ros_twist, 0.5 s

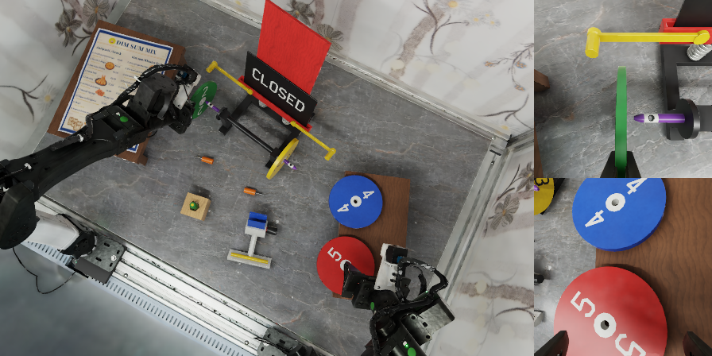R 260 -330 152, 48 36 -80, 34 -92 -21, 88. L 423 216 114, 62 -11 -78, -18 -98 0, 7. Camera 203 -118 1022, 16 9 -98, 46 -89 -1

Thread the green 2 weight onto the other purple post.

right_twist: {linear: {x: 0.000, y: 0.000, z: 0.000}, angular: {x: 0.00, y: 0.00, z: 0.00}}
right_gripper: {position: 0.089}
left_twist: {linear: {x: -0.002, y: -0.004, z: -0.001}, angular: {x: -0.01, y: 0.00, z: 0.00}}
left_gripper: {position: 0.000}
